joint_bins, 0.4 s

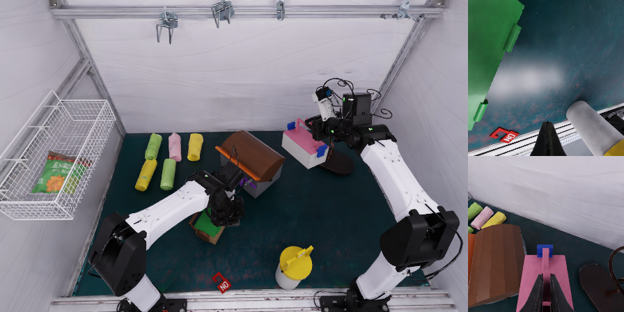R joints 6 97 100 -35 -19 -9, 482 -196 325, 76 41 -50, 45 -89 -4, 8. L joints -41 93 73 -56 16 -46, 230 47 126, 1 -37 -93, 4 -93 37, 0. Camera -133 63 875, 65 -1 -76, -2 -100 0

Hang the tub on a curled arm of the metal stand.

128 136 134 129 129 129 0 128 128 128 128 128 128 0
